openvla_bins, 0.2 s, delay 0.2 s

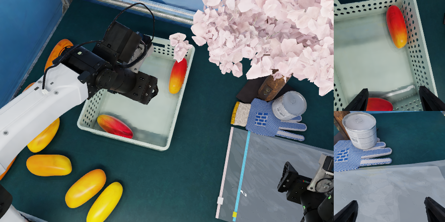R 365 160 693, 24 -51 83, 95 29 -10, 92. L -67 -64 689, 33 6 94, 87 38 -33, 73. Camera 762, 0 -36 -93

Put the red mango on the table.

128 128 128 128 128 128 255 134 120 134 129 128 125 206
